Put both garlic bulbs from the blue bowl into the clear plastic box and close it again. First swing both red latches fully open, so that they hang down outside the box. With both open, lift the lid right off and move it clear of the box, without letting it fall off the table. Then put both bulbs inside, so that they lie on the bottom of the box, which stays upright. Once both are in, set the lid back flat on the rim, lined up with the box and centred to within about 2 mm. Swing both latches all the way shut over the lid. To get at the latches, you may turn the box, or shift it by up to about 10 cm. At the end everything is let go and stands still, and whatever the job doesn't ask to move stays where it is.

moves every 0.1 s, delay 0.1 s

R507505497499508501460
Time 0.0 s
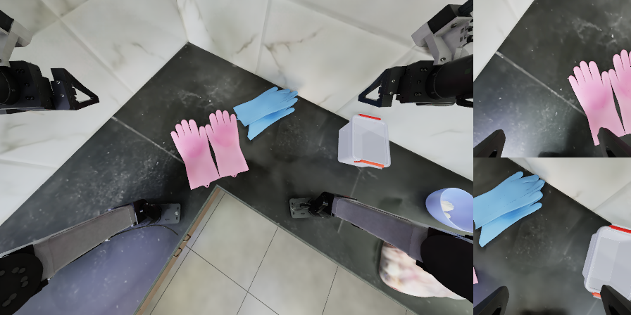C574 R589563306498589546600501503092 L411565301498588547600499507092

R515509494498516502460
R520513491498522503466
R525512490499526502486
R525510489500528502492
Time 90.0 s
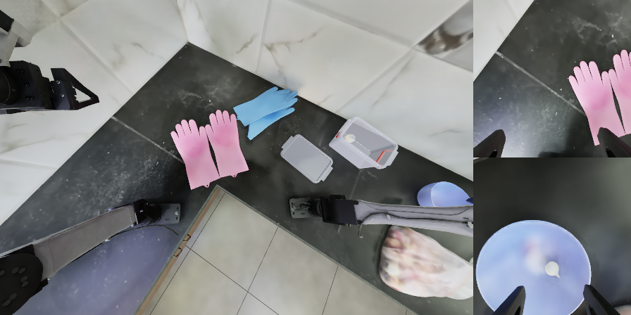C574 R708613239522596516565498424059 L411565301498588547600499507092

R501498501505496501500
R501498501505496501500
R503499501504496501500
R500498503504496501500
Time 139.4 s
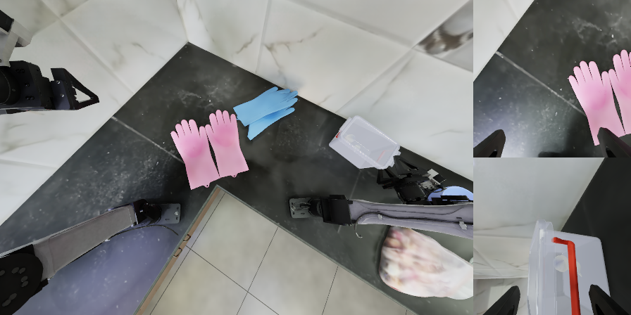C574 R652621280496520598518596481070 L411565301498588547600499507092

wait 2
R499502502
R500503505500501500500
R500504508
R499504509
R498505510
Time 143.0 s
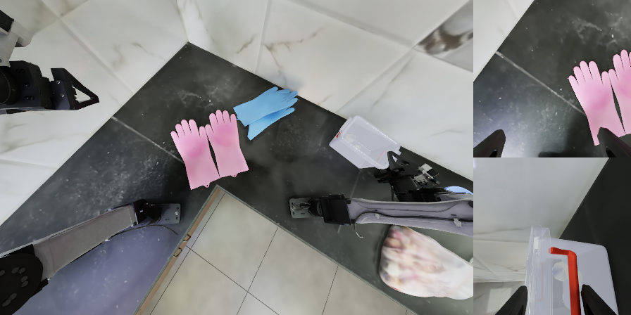C574 R651623286498518598518597482054 L411565301498588547600499507092

R498520498494501506508
R498520498494501506500
R498519498494501506500
R498518498494501505500
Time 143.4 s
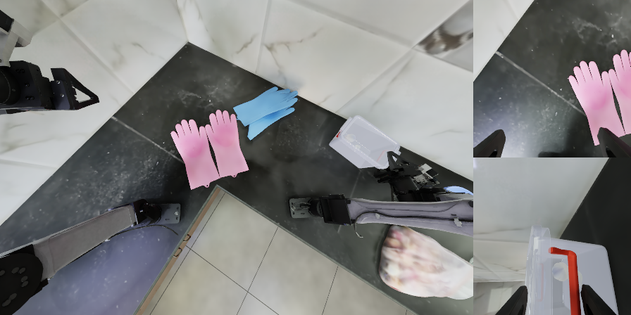C574 R651623286498518598518597483054 L411565301498588547600499507092

R498518498494501505500
R498518498494501505500
R498518498494501505500
R498518498494501505500
R498518498494501505500
R498518498494501505500
R498518498494501505500
R498518498494501505500
R500518496489501500500
R501518494484501495500
R503518492480501491500
R504517489476501487500
R506517487473501483500
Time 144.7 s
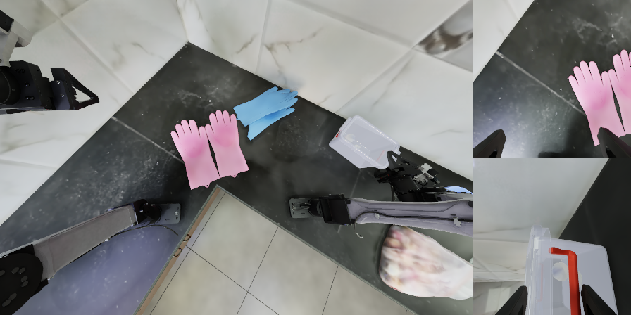C574 R651623286498521598520596479055 L411565301498588547600499507092

R507516486471500480500
R508516486470500478500
R509518485469500476508
R509521485472501480500
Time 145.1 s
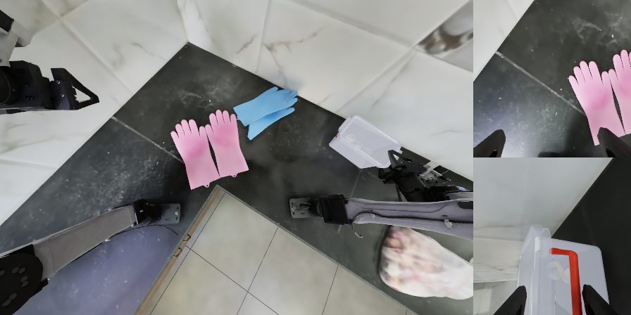C574 R651620286500533594531590468058 L411565301498588547600499507092

R509523485476501484500
R508524486480501489508
R507523487482501490500
R507521488483501491500
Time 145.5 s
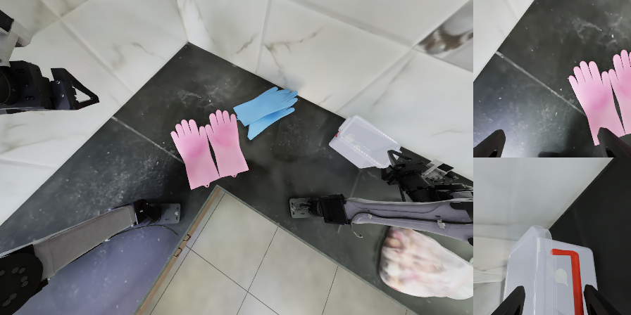C574 R652622284503541591536584460061 L411565301498588547600499507092

R505517490486500492500
R505516490487501493508
R505516490487501494500
R505516490487501495500
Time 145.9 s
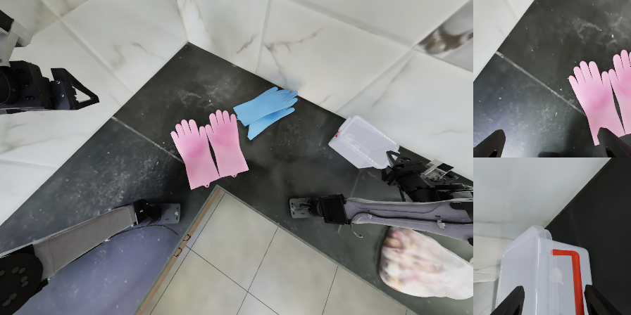C574 R652622284504542591540582460061 L411565301498588547600499507092

R505516490488502496500
R505516490488502496500
R505516491488502495514
R505516490488502496506
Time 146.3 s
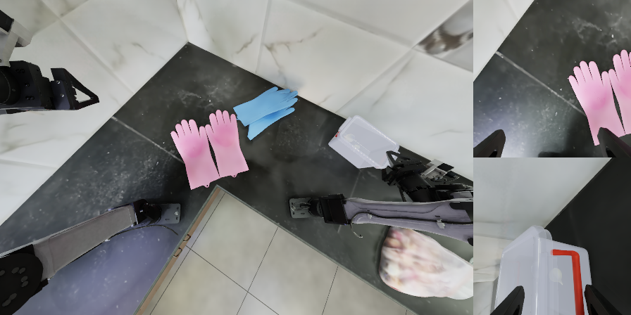C574 R652622284504543590540582459066 L411565301498588547600499507092

R504515491489501496500
R502513492490501497495
R503514492490501497500
R503514492490502498500
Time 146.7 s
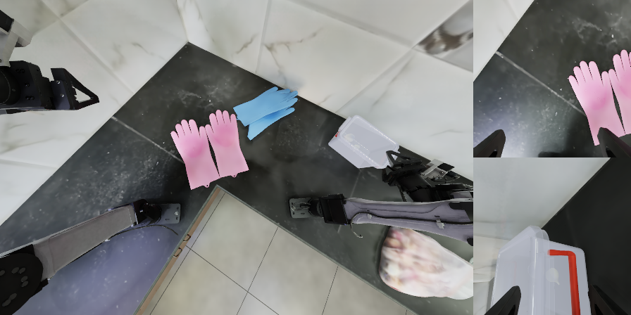C574 R652622284505544590541581458068 L411565301498588547600499507092

R503514491490502498500
R501516493494502502500
R498517495498502506500
R498517495498502506500
R496518498502501510500
R494518500504501513500
R494518499503502512500
R495518498504502514500
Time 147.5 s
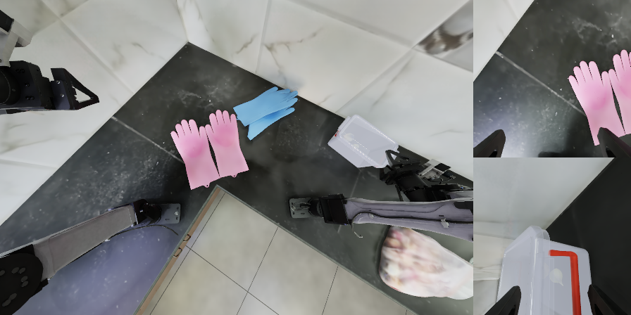C574 R651623286501537593537586466068 L411565301498588547600499507092

R496519498506503517500
R496518498504502515500
R498517497500502511500
R499516496496502507500
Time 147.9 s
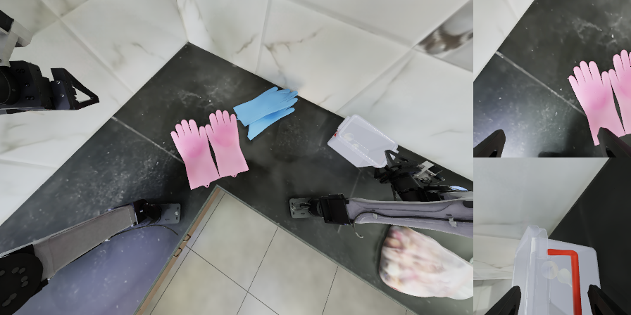C574 R650624286498528596529592474068 L411565301498588547600499507092

R500516495494502506500
R500516495494502506500
R500516495494502506500
R500516495494502506500
R500516495494502506500
R500516495494502506495
R500516495494502506495
R500517495494502506493
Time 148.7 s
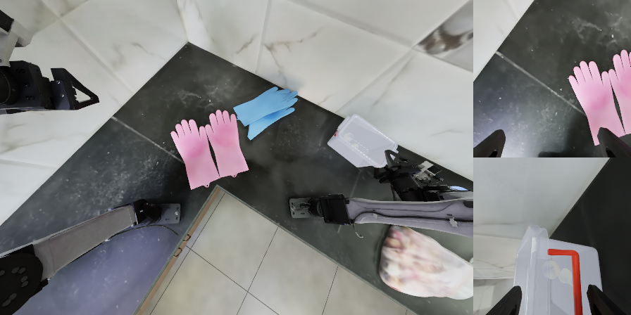C574 R650623286498527596528593475064 L411565301498588547600499507092

R500518495493502506493
R501518494493502505493
R501519494492503506493
R501520494492503506493
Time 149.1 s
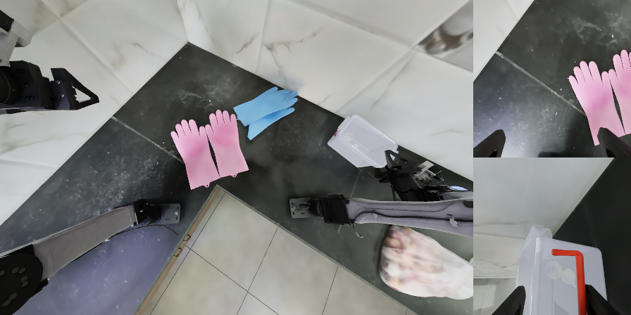C574 R650623287497525597528593477059 L411565301498588547600499507092

R501520494492503505495
R501520494492503505495
R500519495491503504506
R498519496489503503500
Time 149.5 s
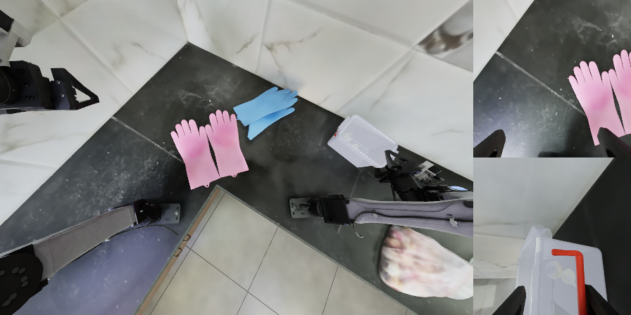C574 R650623287497525597528593476058 L411565301498588547600499507092

R499518494486503499500
R501517491482503495500
R504516489478503490500
R505516488475502487500
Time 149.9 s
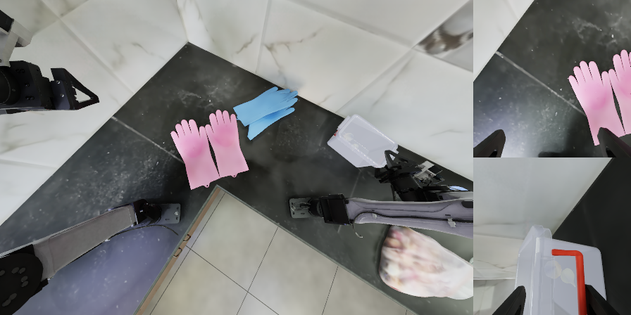C574 R650623286499529596530591472059 L411565301498588547600499507092

R506515488474502485500
R507515486473501482500
R507515485472501481506
R508515484472501480500
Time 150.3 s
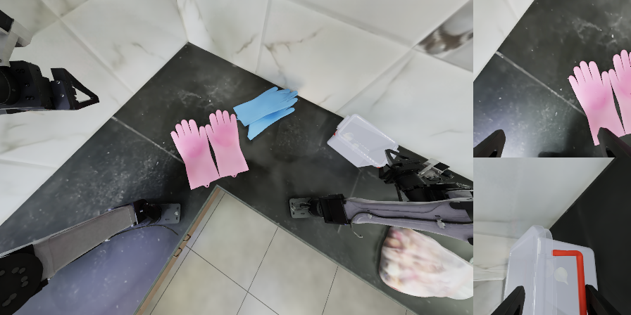C574 R650621286503541591539583461061 L411565301498588547600499507092

R507514485472501480506
R505510487475501481500
R503510488475501483500
R501510489477501484500
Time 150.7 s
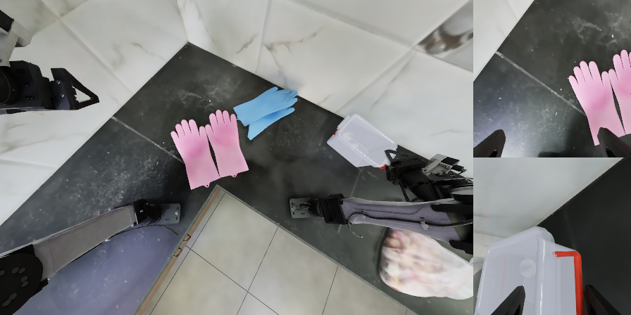C574 R651620285513556582554565447059 L411565301498588547600499507092

R499510489477500485500
R498510490477500485506
R498512490482501491500
R498514489487501495500
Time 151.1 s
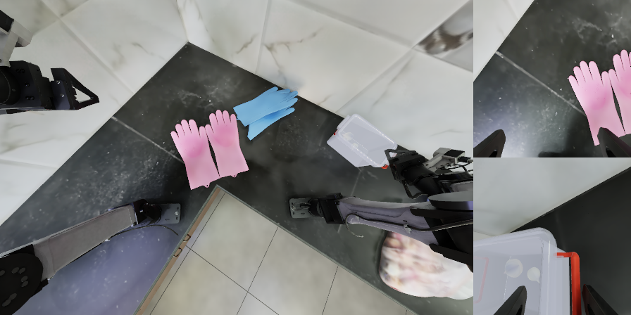C574 R651618285522565572564546439055 L411565301498588547600499507092

R498516489491502500506
R497516489491502500500
R497516489491502501500
R497516489492502501506
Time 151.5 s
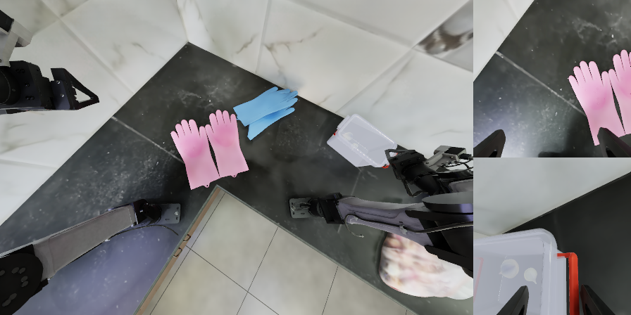C574 R651617285523566572565544439053 L411565301498588547600499507092

R497516489492502502500
R496517489492502502500
R496517489492502502506
R496517489492502502500
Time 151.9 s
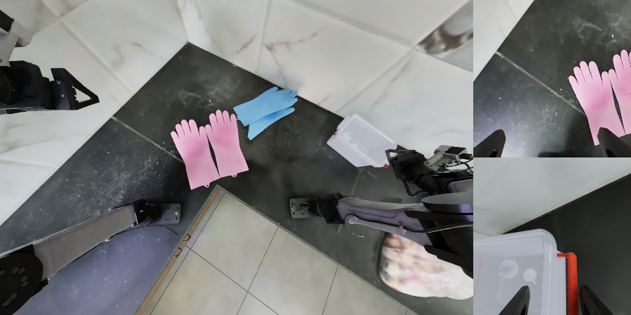C574 R652617285523565572566544439050 L411565301498588547600499507092

R496517489492502503500
R495518489492502503506
R495517489492502503500
R495517489492502503500
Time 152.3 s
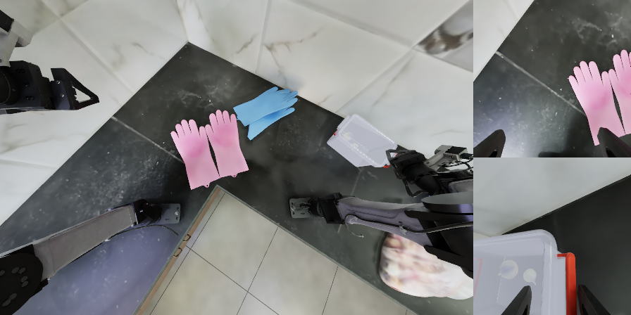C574 R652617285524565572566544439046 L411565301498588547600499507092

R496518489492503503506
R496517489492503503500
R496518489492503503500
R495518488491503503506
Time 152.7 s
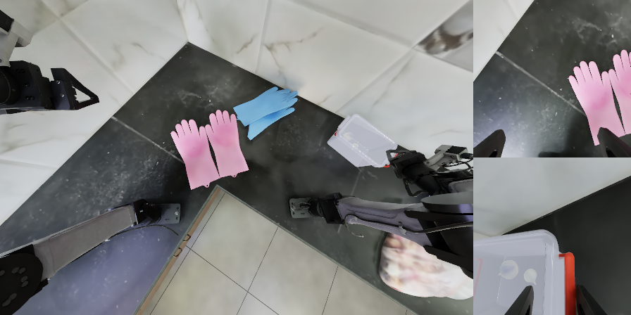C574 R652617285524565572566544439043 L411565301498588547600499507092

R495518488491503503500
R495519488491503503500
R496519488491503503506
R496519488491503504500
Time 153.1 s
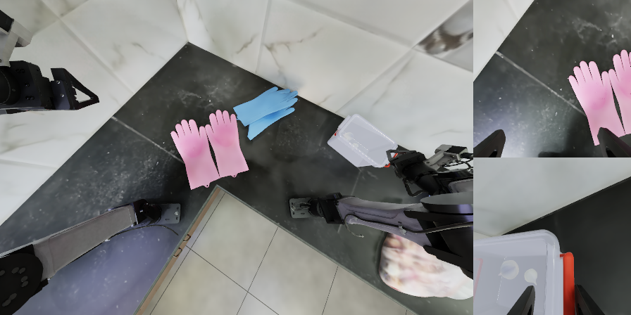C574 R651617286523565572567543439039 L411565301498588547600499507092

R496519487491503504500
R493518490491505504514
R491517492491506503500
R490517493491507503496
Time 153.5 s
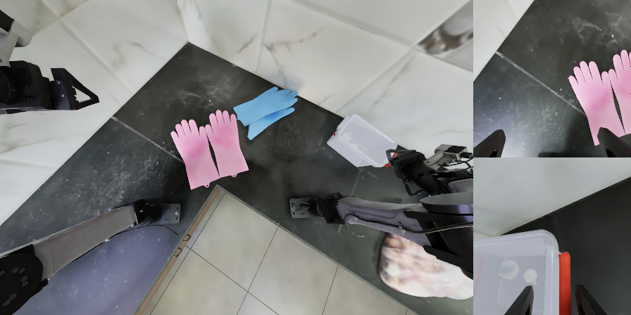C574 R652617285525566571567541438051 L411565301498588547600499507092

R488515495490505502490
R488514495489504501490
R489515493486504499490
R489515493484504497490
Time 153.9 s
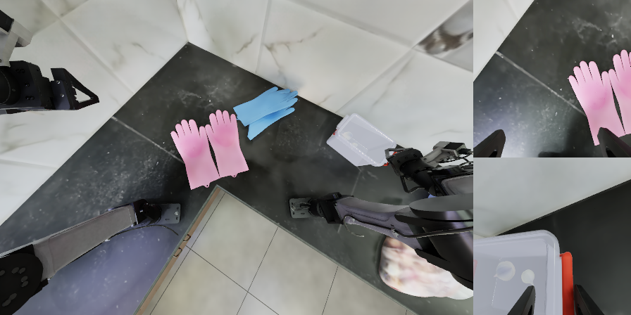C574 R650616287530568567568534435035 L411565301498588547600499507092

R490515491483504496490
R491516490482503495493
R491517488482503495493
R491517488482502495500
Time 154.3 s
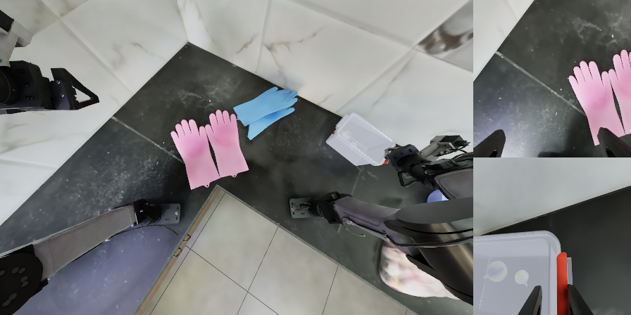C574 R649615288538571559570519431025 L411565301498588547600499507092

R491518488485502498500
R491518488489502501500
R491519487491501504500
R491519488492501505500
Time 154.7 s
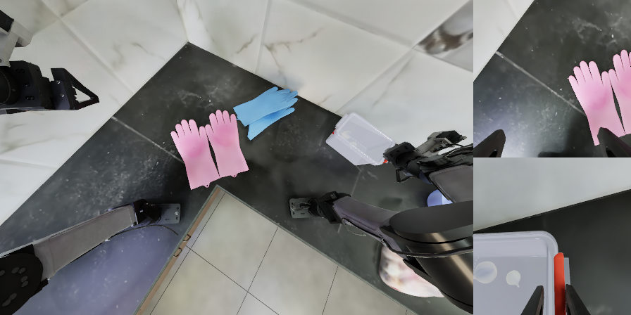C574 R649615288543572554571510430023 L411565301498588547600499507092

R491519488492501505500
R491519488493501505500
R491519488493501505500
R491519488493502505500
R491519488493502505500
R491519487493502506500
R491519488493502506500
R491519488493502506500
R491519488493502506500
R495507494496501503500
R499495500500500500500
R499494500500500500505
R499495500500500501505
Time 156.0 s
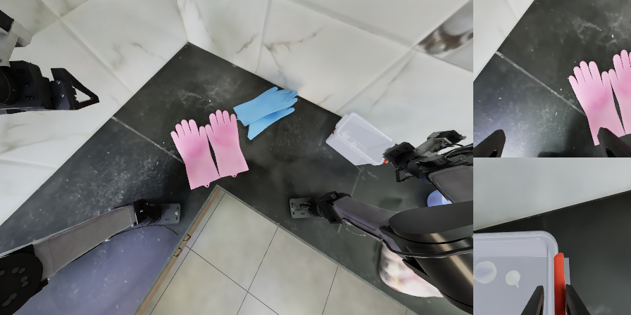C574 R649615288544572554571510430024 L411565301498588547600499507092

R498493500499500501505
R498490500
R498485500
R499480500
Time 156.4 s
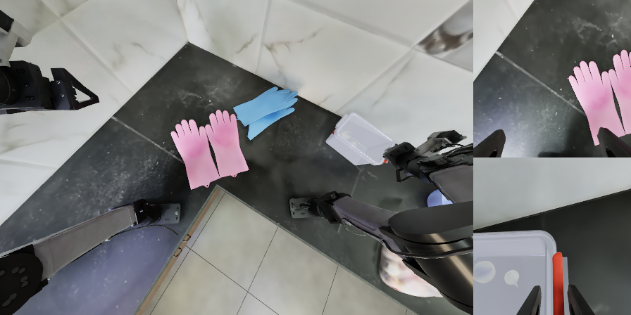C574 R649615288543573553571509430028 L411565301498588547600499507092

R500471501
R503463502
R498453509497500490540
R490449514492500484540
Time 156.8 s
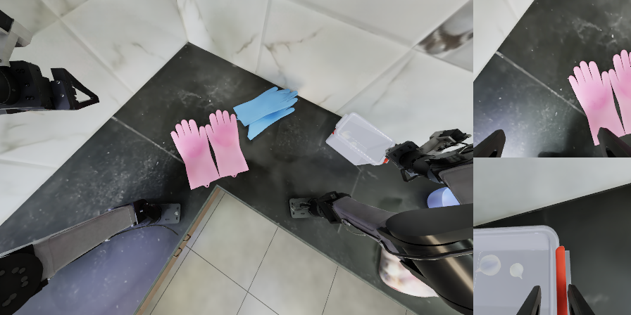C574 R648610288541576551571508430048 L411565301498588547600499507092

R479456519488500481522
R478463517486503480500
R490473507490507484500
R491477507490510483500
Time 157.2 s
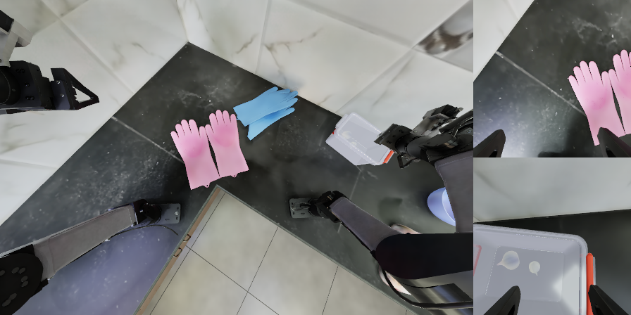C574 R635603298548576545578486439069 L411565301498588547600499507092

R490475509490511481500
R493474510494509484500
R492476512494509483500
R491482512492511481500
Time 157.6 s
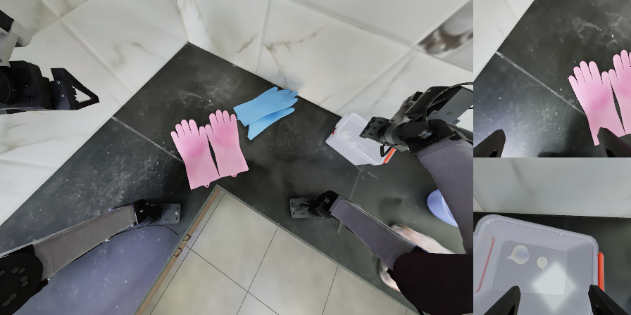C574 R629601301559573535574468441069 L411565301498588547600499507092

R491484512494509484500
R489485514493508483500
R490483513493510481500
R492483513495509484500
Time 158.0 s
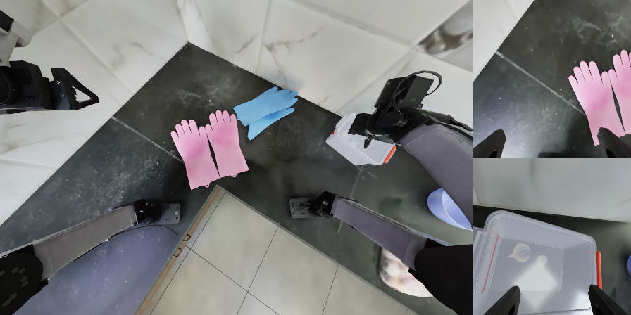C574 R621602307569568526569450447069 L411565301498588547600499507092

R487487515494508483500
R486488514493509481500
R490488512495508484500
R486493514494506483500
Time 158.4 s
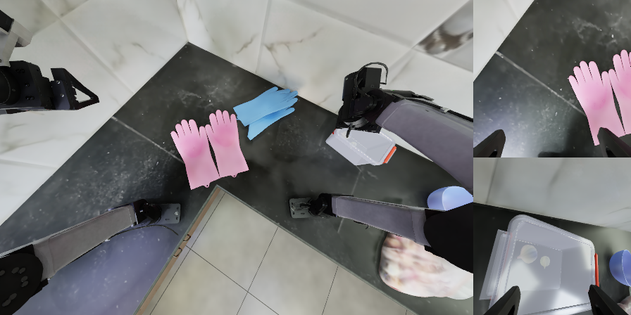C574 R612604315577560519561435455069 L411565301498588547600499507092

R486494512492507481500
R490492512494506483500
R487500513492504482500
R489503510491504481500
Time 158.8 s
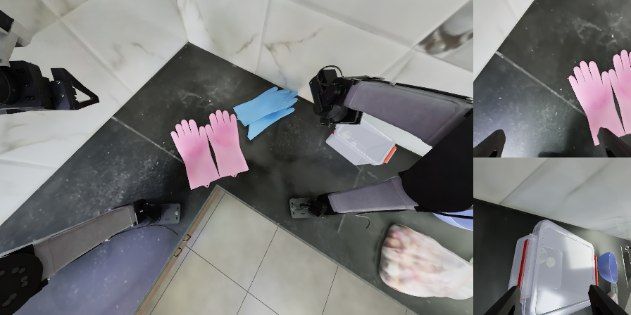C574 R606607319585552512552424461069 L411565301498588547600499507092

R493500510493504483500
R497507506492503483500
R504506501492502483500
R506508503492501483500
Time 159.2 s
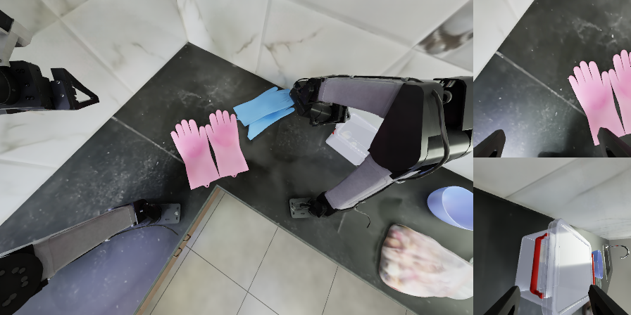C574 R603614322591541505540414468069 L411565301498588547600499507092

R505502503494500487500
R507498502496500488500
R509494502497499489500
R511497502496499489500
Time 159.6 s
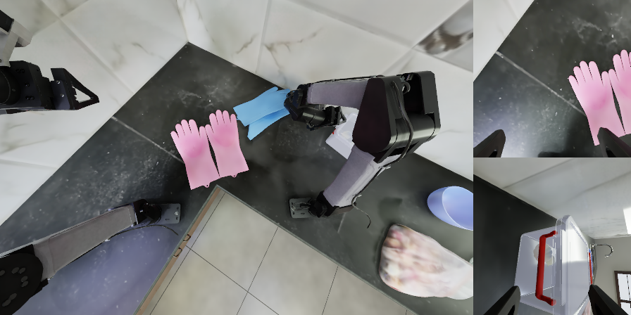C574 R604619322594534502533409473069 L411565301498588547600499507092

R511499500495499490500
R510499499494499490500
R511499498494499491500
R512500497494500491500
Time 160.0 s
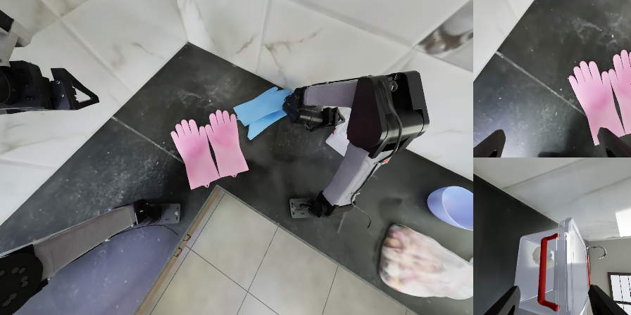C574 R605621322596529502528407477069 L411565301498588547600499507092

R512500497494500491500
R511499497494500492500
R509496498495499493500
R507493499496499494500
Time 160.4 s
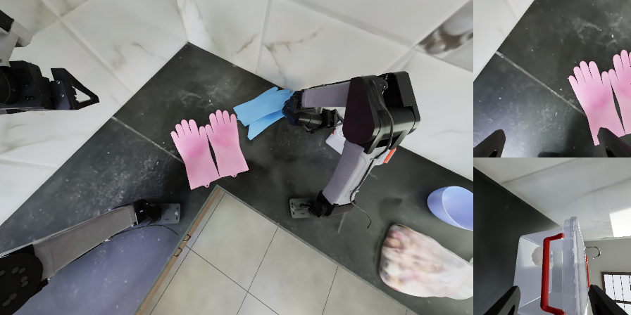C574 R606623322597526501525406479069 L411565301498588547600499507092

R506493499497499495500
R506494498497500495500
R506494498497500495500
R505495498497500496500
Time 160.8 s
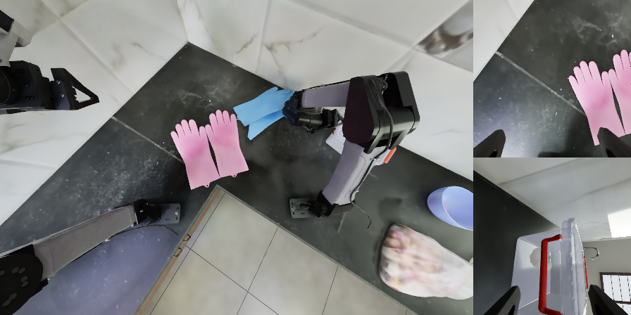C574 R607622322597523501523405480069 L411565301498588547600499507092

R504496500497500498500
R501497502
R500498502
R499499502
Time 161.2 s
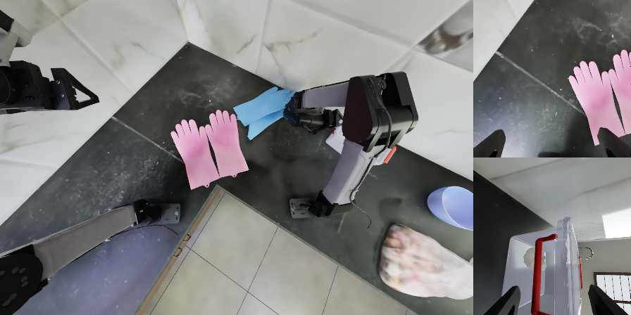C574 R608621321598521501521404482069 L411565301498588547600499507092

hold
hold
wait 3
R505502501
R509503502501501500500
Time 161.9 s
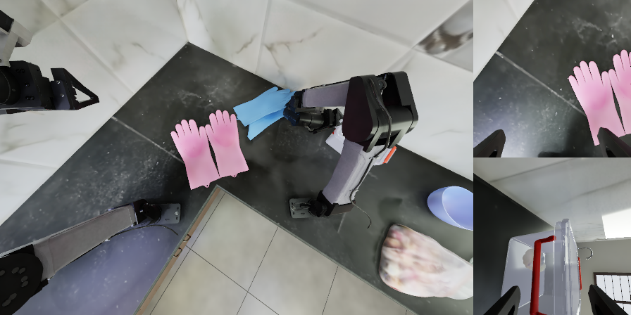C574 R608621322598521501521404483069 L411565301498588547600499507092

R509503503
R509503502
R508503503
R508502502
